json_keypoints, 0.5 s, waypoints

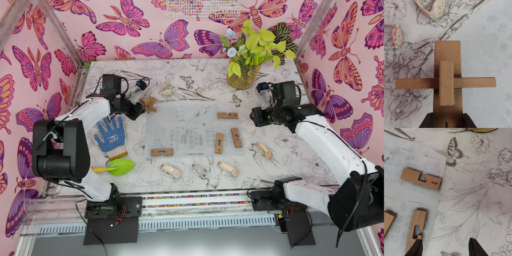R 295 -248 141, 54 14 -83, 25 -97 0, 45. L 380 218 84, 43 -39 -81, -66 -75 1, 27. Camera -130 30 825, 48 -3 -88, -4 -100 1
{"right": {"points": [230.5, -265.7, 240.2, 287.3, -216.8, 141.0, 303.6, -279.8, 140.7]}, "left": {"points": [328.0, 265.1, 181.5, 364.5, 200.1, 84.6, 395.6, 235.6, 84.0]}}

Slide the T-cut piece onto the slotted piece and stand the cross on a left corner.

{"right": {"points": [230.5, -265.8, 240.2, 287.1, -216.4, 141.0, 303.8, -280.2, 140.6]}, "left": {"points": [327.6, 265.5, 169.7, 368.0, 205.0, 72.7, 391.3, 231.6, 72.2]}}
